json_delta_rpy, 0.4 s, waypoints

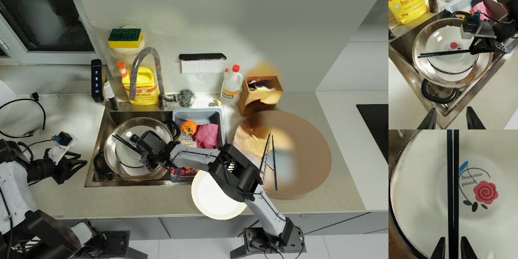R 320 163 215, 35 47 -81, 81 -58 1, 19. L 232 351 385, 54 -50 -67, -67 -74 1, 35. Camera -89 -13 1059, 54 -2 -84, -2 -100 1

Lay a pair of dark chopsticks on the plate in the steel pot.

{"right": {"position": {"x": -15.3, "y": -50.3, "z": 62.7}, "rotation": {"roll": 0.5, "pitch": -0.3, "yaw": -4.9}}, "left": {"position": {"x": 0.2, "y": 0.2, "z": 0.0}, "rotation": {"roll": 0.0, "pitch": 0.0, "yaw": -0.1}}}
